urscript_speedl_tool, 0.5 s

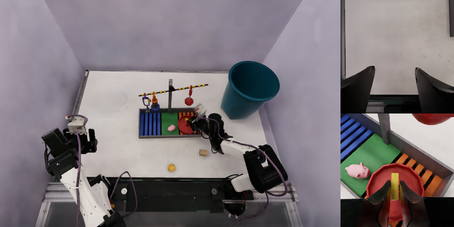R 124 890 465, -62 33 71, 75 1 66, 12. L -346 786 302, 1 65 76, 100 -1 0, 63. Camera 987, 2 87 49, 100 -2 0

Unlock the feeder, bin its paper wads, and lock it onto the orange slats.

speedl(in_tool([-0.004, 0.010, -0.009, 1.03, 0.01, -0.33]), a=5) # right
rq_move(255) # right
speedl(in_tool([0.000, 0.000, 0.000, 0.00, 0.00, 0.00]), a=5) # left
rq_move(61) # left
